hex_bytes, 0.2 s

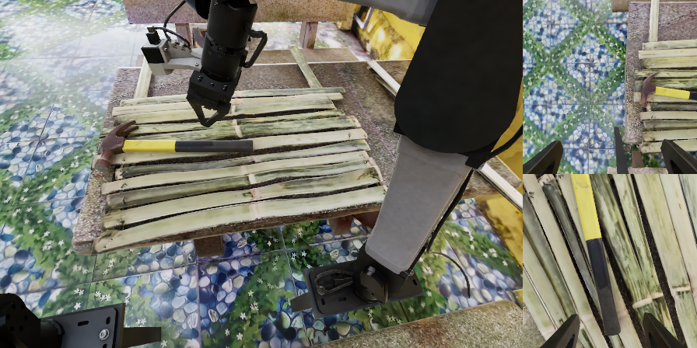R -67 319 345, -25 97 3, 14 1 99, 62. L -376 158 240, -9 88 47, 98 0 19, 92. Camera 458, 8 84 54, 100 -9 0

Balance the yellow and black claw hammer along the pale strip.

90C7A384A80580A78C541800800800800800800000
